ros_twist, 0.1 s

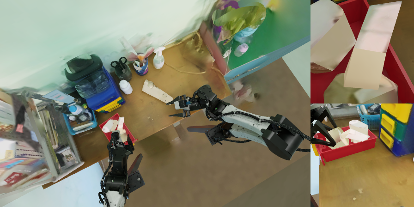R 233 -83 131, 30 92 -26, 95 -31 -1, 54. L 229 197 52, 68 -21 -71, -29 -96 0, 71. Camera 189 23 928, 13 -7 -99, -48 -88 0

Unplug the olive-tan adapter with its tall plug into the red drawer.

right_twist: {linear: {x: 0.000, y: 0.000, z: 0.000}, angular: {x: 0.00, y: 0.00, z: 0.00}}
right_gripper: {position: 0.054}
left_twist: {linear: {x: 0.000, y: -0.004, z: 0.029}, angular: {x: -0.02, y: -0.04, z: -0.01}}
left_gripper: {position: 0.072}
